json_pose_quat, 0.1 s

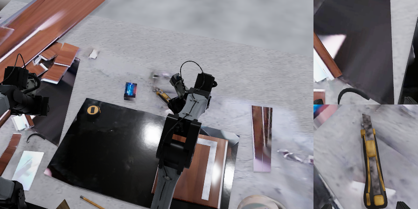R 552 -166 78, 42 56 -71, 77 -64 -4, 65. L 327 312 139, 44 13 -89, 25 -97 -1, 82. Camera -194 -309 1035, 59 18 -79, 29 -96 0
{"right": {"position": [0.552, -0.166, 0.078], "rotation": [0.178, -0.841, -0.387, -0.334], "gripper": 0.065}, "left": {"position": [0.327, 0.312, 0.139], "rotation": [0.037, -0.964, -0.121, -0.233], "gripper": 0.082}}

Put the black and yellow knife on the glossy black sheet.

{"right": {"position": [0.572, -0.150, 0.067], "rotation": [0.177, -0.828, -0.413, -0.336], "gripper": 0.066}, "left": {"position": [0.327, 0.312, 0.138], "rotation": [0.038, -0.964, -0.121, -0.233]}}
